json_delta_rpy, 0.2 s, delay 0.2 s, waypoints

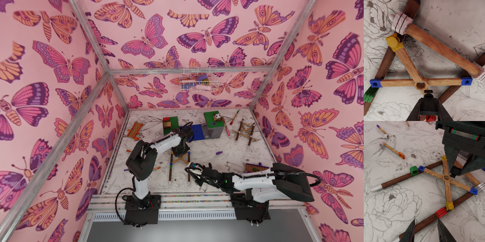R 145 22 82, 49 69 -53, 84 -53 8, 28. L 263 81 62, 2 -4 -100, 48 -88 4, 19. Camera -121 73 886, 64 0 -77, -2 -100 -1

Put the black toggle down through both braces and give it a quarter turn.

{"right": {"position": {"x": 0.1, "y": 0.1, "z": 1.6}, "rotation": {"roll": 0.5, "pitch": 0.2, "yaw": 0.2}, "grip": 0.32}, "left": {"position": {"x": -4.6, "y": 9.1, "z": 0.7}, "rotation": {"roll": 2.8, "pitch": 0.9, "yaw": 1.0}, "grip": 0.00}}
